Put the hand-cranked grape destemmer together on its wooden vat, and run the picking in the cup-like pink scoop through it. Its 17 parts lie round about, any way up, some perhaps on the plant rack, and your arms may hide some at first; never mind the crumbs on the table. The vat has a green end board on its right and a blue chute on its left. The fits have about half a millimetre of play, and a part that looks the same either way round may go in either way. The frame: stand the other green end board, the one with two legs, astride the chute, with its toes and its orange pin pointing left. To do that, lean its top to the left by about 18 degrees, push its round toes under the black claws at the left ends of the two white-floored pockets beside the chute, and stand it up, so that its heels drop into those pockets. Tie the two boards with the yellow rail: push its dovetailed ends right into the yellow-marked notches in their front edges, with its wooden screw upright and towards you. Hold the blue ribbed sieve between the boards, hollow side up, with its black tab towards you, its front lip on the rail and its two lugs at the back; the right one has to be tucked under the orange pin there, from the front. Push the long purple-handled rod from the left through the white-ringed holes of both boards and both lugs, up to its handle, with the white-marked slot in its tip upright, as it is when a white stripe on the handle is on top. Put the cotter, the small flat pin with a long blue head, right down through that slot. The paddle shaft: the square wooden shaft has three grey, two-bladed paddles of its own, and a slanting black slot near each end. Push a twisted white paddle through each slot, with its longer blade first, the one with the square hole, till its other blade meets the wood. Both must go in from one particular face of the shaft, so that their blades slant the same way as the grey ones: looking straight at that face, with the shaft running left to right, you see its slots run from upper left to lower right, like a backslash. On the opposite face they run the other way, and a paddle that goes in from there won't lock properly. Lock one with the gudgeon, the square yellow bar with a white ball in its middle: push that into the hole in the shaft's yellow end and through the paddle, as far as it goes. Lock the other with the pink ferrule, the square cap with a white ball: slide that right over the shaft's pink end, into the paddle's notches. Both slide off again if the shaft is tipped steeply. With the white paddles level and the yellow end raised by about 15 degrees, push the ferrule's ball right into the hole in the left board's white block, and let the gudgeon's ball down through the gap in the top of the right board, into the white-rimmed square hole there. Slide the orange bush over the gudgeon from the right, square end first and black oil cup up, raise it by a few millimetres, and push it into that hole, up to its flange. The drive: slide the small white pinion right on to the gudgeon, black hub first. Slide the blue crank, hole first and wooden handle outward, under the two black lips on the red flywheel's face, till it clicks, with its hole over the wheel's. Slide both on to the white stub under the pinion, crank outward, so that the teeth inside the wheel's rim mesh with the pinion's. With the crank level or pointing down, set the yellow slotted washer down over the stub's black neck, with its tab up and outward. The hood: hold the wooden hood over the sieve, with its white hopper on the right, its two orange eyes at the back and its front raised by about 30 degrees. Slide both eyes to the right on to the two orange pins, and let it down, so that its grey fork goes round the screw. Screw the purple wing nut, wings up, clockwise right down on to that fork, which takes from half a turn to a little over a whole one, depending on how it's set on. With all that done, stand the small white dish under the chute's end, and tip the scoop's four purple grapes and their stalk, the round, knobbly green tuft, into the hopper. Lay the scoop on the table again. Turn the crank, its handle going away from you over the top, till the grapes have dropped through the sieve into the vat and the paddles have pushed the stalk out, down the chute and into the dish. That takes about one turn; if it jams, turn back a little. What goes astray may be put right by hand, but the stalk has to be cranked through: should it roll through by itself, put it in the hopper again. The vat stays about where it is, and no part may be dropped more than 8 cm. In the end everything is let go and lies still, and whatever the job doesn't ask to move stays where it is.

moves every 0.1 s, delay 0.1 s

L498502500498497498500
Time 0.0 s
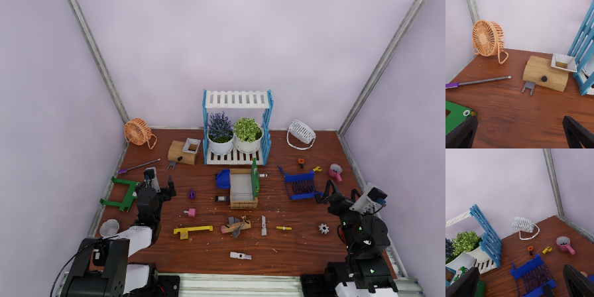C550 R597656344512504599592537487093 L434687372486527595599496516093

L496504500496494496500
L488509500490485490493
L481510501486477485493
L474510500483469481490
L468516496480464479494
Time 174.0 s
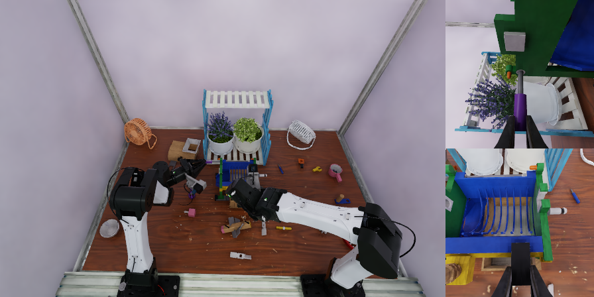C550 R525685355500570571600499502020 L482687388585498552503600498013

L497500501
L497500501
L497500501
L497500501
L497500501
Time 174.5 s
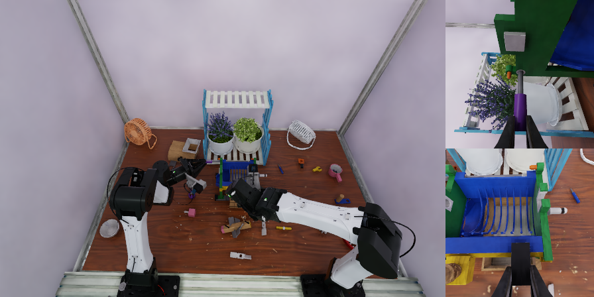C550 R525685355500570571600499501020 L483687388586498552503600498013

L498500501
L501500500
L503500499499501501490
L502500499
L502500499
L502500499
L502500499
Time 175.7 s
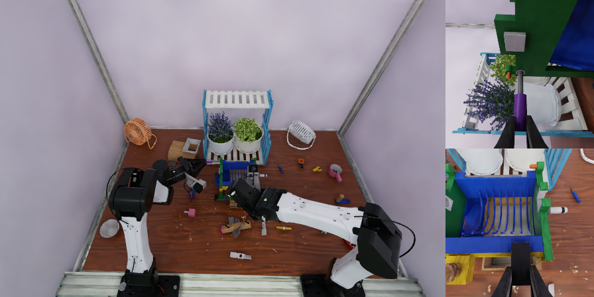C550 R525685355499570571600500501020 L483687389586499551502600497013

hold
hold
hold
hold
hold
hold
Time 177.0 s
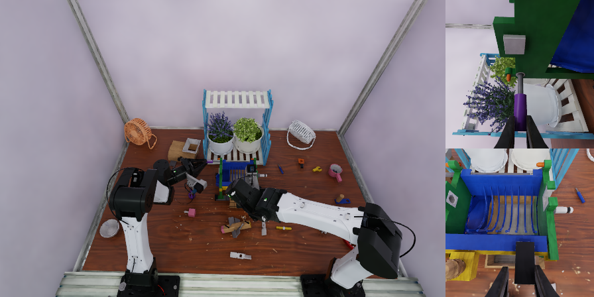C550 R524685355497571570600500505028 L483687389586500551502600497013

R505499501
R504499501
R504499501
R504500501
R503500501
R503500500
R502501500
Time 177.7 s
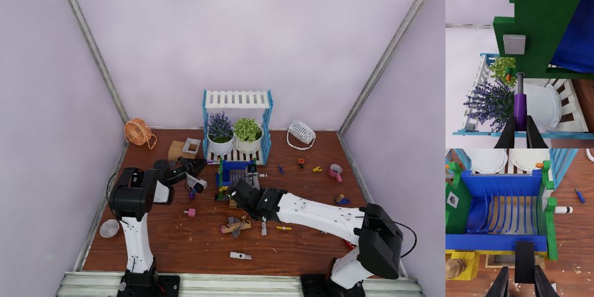C550 R524685355497571571600501504028 L483687389586500551502600497013

R502501500
R502501500
R502501500
R502501500
R502500500
R502500500
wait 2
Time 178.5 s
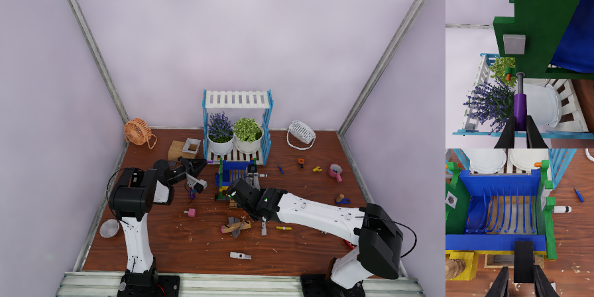C550 R524685355497571570600500504028 L483687388586500551502600497013

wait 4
L501500500
L502500500
L503500500
L504500500
L505500500500499499490
L507500500
L508500500
L509500501
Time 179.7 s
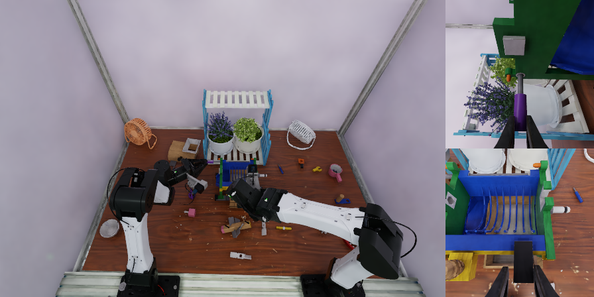C550 R525685355498571571600500503028 L484687388586499552502600498013

L509500501
L509500501
L509500501
L510500501
L511500501
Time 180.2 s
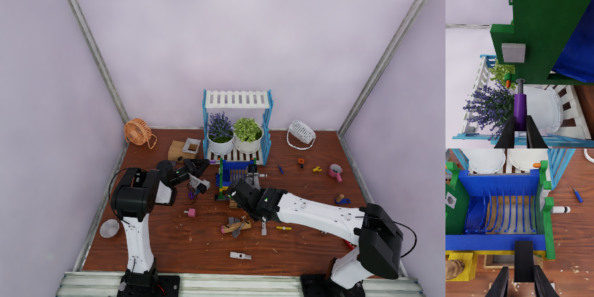C550 R525685355498571571600500503028 L486687388585499552502600498013

L511500501
L512500501
L512500501
L512500501
L511500501
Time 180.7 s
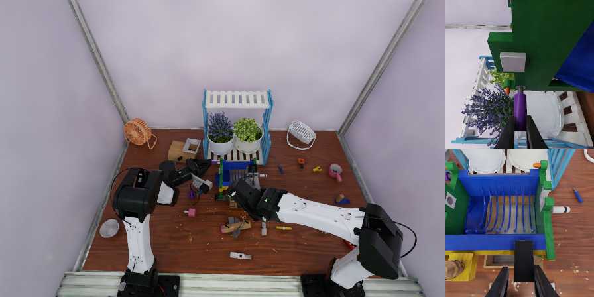C550 R525685355498571571600500503028 L489687388585499553502600498013

L510500501
L509500501
L508501502
L508500502
L508500501
L507500502
L507500502
L506500502
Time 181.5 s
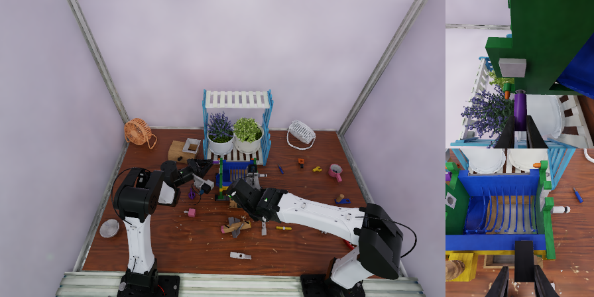C550 R525685355498571571600500503028 L490687388585499553502600498013

L504501501
L500500500
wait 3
R499496496
R498492491
R499476482
R499459475
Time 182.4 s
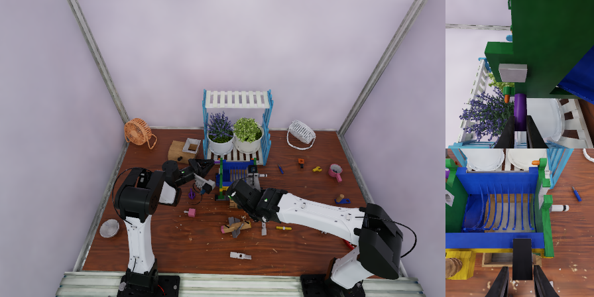C550 R525685354499571570600499503028 L491687388585499553502600497013

R513453495500499502500
R530458516497498501500
R549479538494496498500
R554495547490491496500
R547510547489485496500
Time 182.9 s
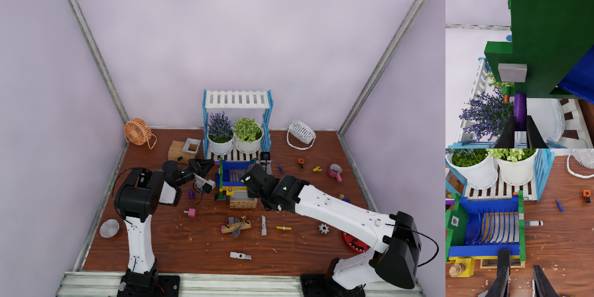C550 R533670356499571570600501501028 L491687388585499552503600497013

R538518545489481498500
R529530543490479500500
R524543543490479500500
R522556542491480500500
R521560542492480501500
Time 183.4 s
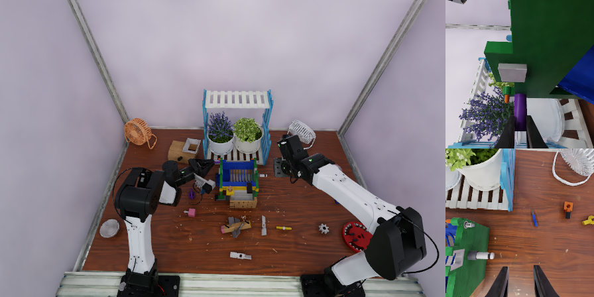C550 R559679378498581559600496508028 L491687388585499552503600497013

R521558543494481503500
R522555546496482503500
R511553536498485504500
R500549527501487504500
R491527519504490505500
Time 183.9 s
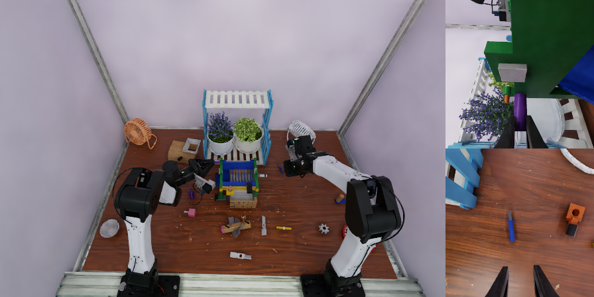C550 R574704392494588546598496520028 L491687388585499552503600497013

R487512512505492505500
R489504507504494505500
R490504504502495504500
R491506501500496504500
R492506500500496504500
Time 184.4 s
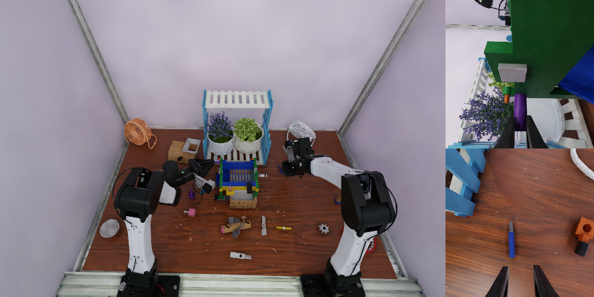C550 R572708396490586550597497525028 L491687388585499552503600497013

R494506499499497503500
R496506499
R497505499
R499502500
hold
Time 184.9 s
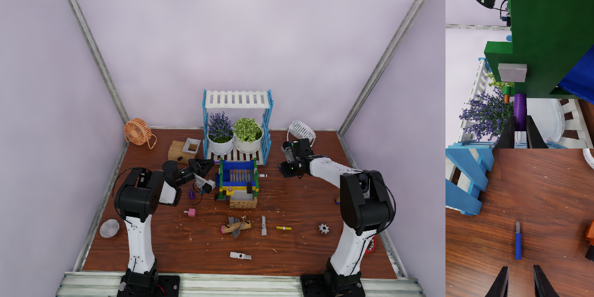C550 R571710395486586549596500528028 L491687388585499552503600497013

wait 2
R497504502
R494509504500500498500
R495509504
R495509505
R497505508
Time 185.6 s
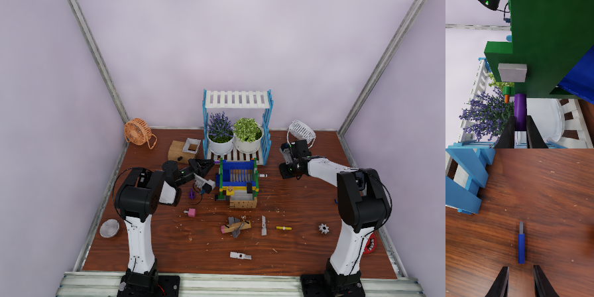C550 R570713395485587547596500529028 L491687388585499552503600497013

R498504509
R499503509
R499501509502501499500
R498500510503502499500
R498500511503502499500
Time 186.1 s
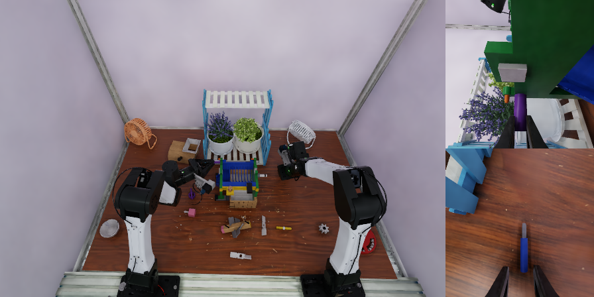C550 R569717396485588546595500530028 L491687388585499552503600497013

R498499511503502499500
R499498510503502499500
R500498508
R500498506
R500498505
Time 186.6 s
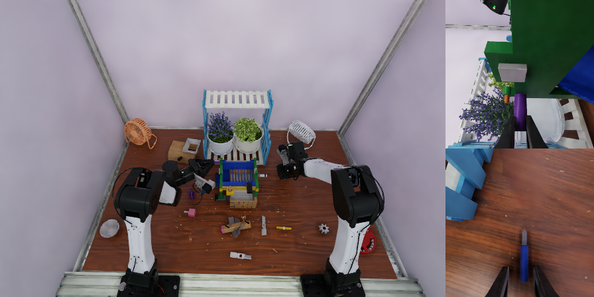C550 R568718398485587548595500530028 L491687388585499552503600497013

R500498505
R500498504
R500499503
R501499502
R501499502
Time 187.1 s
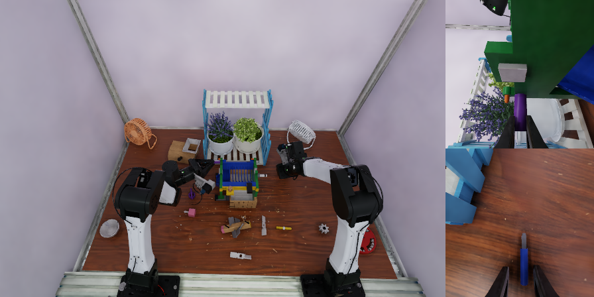C550 R568717399487586548596499529028 L491687388585499552503600497013

hold
hold
hold
hold
R500499500500499500472
R500499500500499500472
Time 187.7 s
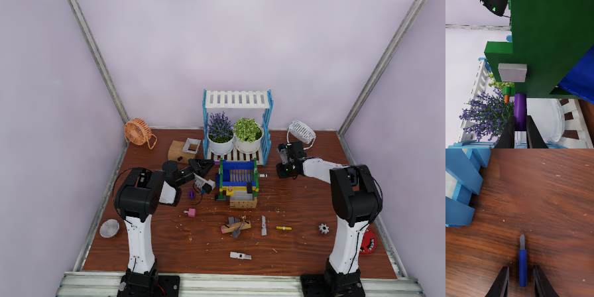C550 R568717399487586549596498528019 L491687388585499552503600497013

R500499499500499500491
R500500499499500500494
R500500499499500500494
R500500499500500500494
hold
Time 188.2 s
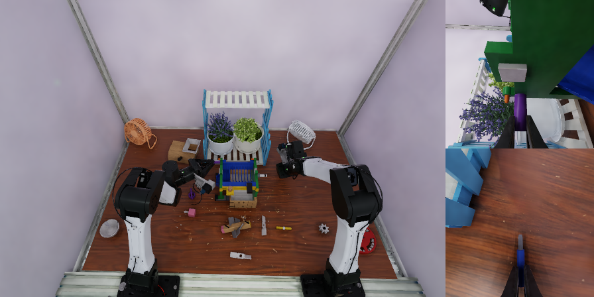C550 R568717399487586549596498528007 L491687388585499552503600497013

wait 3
R500494499
R500488499
R503471494
R506454491
R507453485501489500494
R506459483502478500494
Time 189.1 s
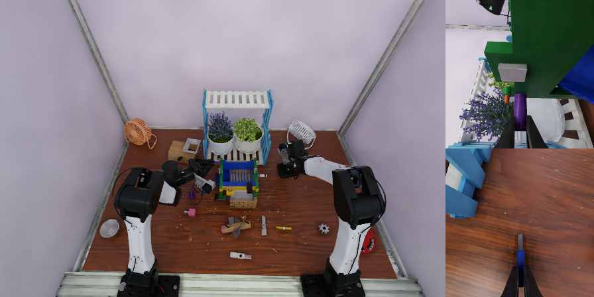C550 R569713396487588546596498529007 L491687388585499552503600497013

R507480479501466499494
R505498475499458499494
R502507472498452499494
R498508469498449500494
R497509469498447500494
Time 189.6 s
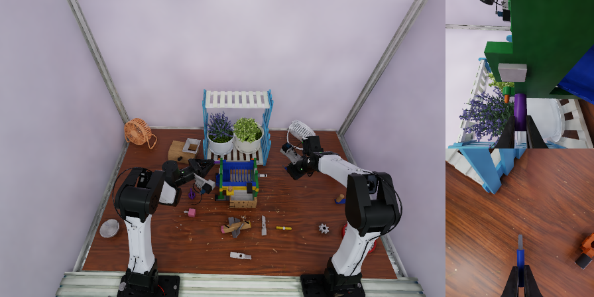C550 R573707392473588540578496563007 L491687388585499552503600497013

R496511470497447501494
R496510472497449502494
R497509470497450502494
R496505472497460503494
R496503475497469504494
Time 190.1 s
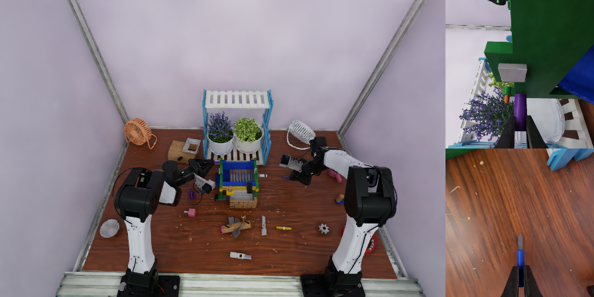C550 R574711386459589519535496594007 L491687388585499552503600497013

R495500480497480504494
R495499485497488505494
R496498489497494505494
R496497492496497505494
R496498493496499504494
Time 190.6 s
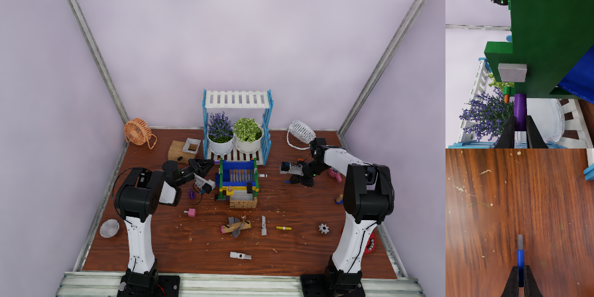C550 R573712382457590509509495599007 L491687388585499552503600497013

R496498493496499504494
R497499493497500504494
R498499495497500503494
R499499497
hold
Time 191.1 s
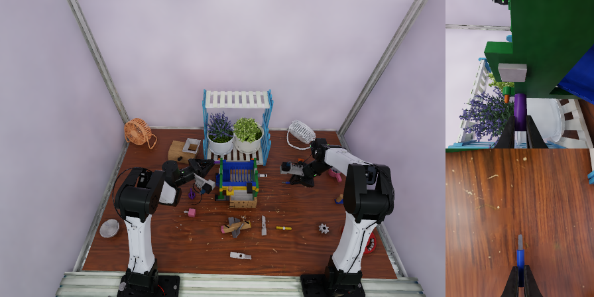C550 R572712380453588506508498600007 L491687388585499552503600497013

hold
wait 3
R500503502
R500506502501500501494
R500507502
R501509502
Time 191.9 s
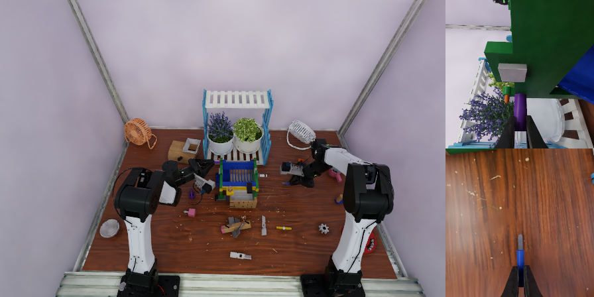C550 R572712380452588504508499600007 L491687388585499552503600497013

R501511501502500502494
R501511500
R501510498
R500507498
R500506498
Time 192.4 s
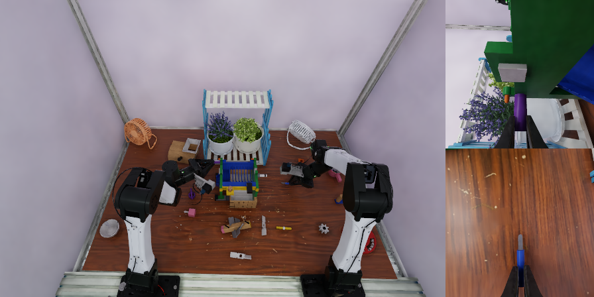C550 R572714381451587506508498600007 L491687388585499552503600497013

R500506497
R500506496
R501505497
R500502499
hold
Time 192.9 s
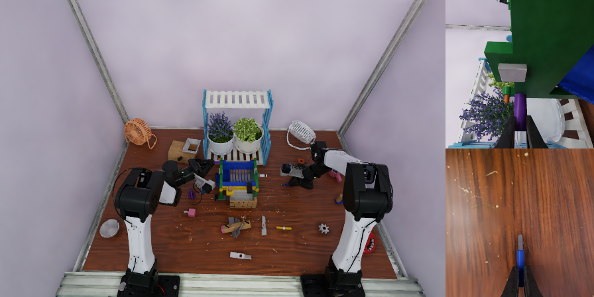C550 R572715380451587506508498600007 L491687388585499552503600497013

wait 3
R500501499
hold
R500502500
R500503500
R500505500
R500507500
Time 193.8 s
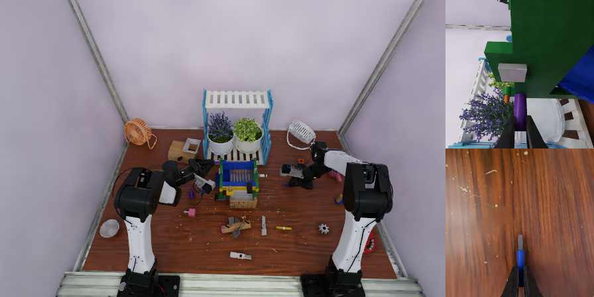C550 R572716380451587506508498600007 L491687388585499552503600497013

R500507501
R500506501
R500504501
R500504501
R501504500
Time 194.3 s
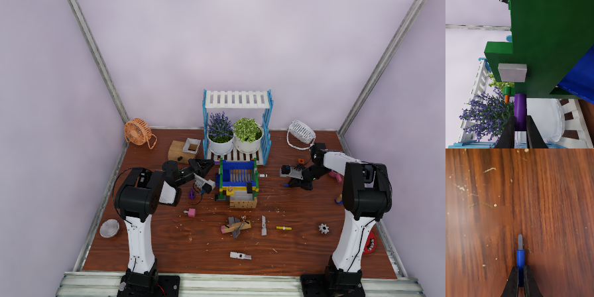C550 R572717380450586506508498600007 L491687388585499552503600498013

R501504500
R501504500
R501504500
R502504500
R502504500
R502504500
R500500500500500500493
hold
R500499500
hold
R500499500500500500514
R500499500500500500509
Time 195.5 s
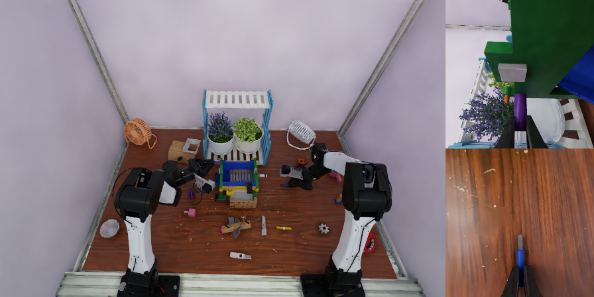C550 R572717380449586506508497600008 L491687388585499552503600498013

R500499500500500500506
R500499498
R501499498
R500499498
hold
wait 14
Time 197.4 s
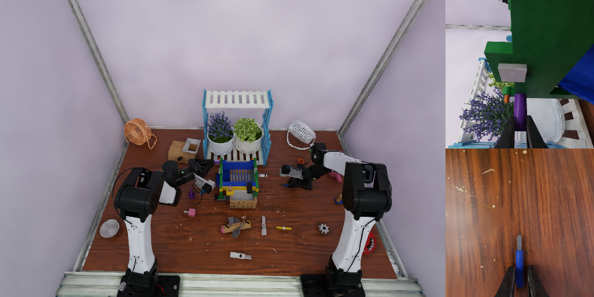C550 R572717380449586507508497600015 L491687388585499552503600498013

hold
hold
hold
R504494500
R507489500
R512478500498504500500
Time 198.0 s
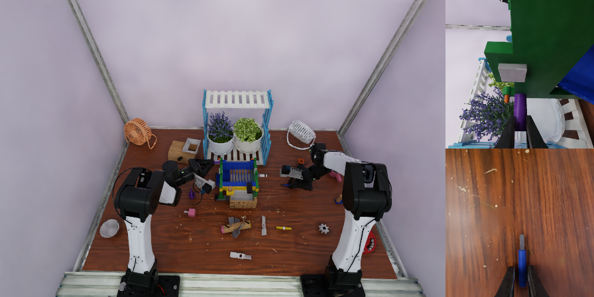C550 R572717379449586505508499600015 L491687388585499552503600498013

R516468503497509500500
R512466508493520501500
R505468511489530501500
R500474511485537502500
R499478512482541502500
